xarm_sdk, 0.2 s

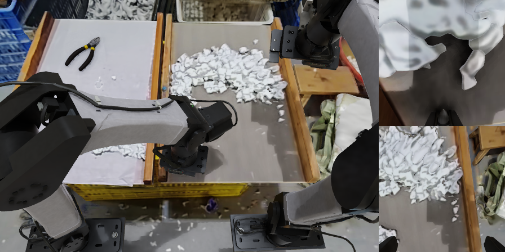R 339 -268 617, 40 -7 -91, -17 -99 0, 92. L 149 -18 424, -1 -2 -100, -19 -98 2, 13. Camera -87 -2 1063, 49 -4 -87, -3 -100 3
right.set_servo_cartesian([338.6, -267.8, 616.9, 179.9, -23.9, -9.6])
right.set_gripper_position(849)
left.set_servo_cartesian([149.1, -17.5, 424.2, 178.9, 0.3, -11.2])
left.set_gripper_position(123)

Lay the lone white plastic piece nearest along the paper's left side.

right.set_servo_cartesian([338.5, -267.8, 616.7, 179.9, -23.8, -9.6])
right.set_gripper_position(850)
left.set_servo_cartesian([146.6, -6.3, 479.5, 181.4, 0.1, -12.2])
left.set_gripper_position(89)
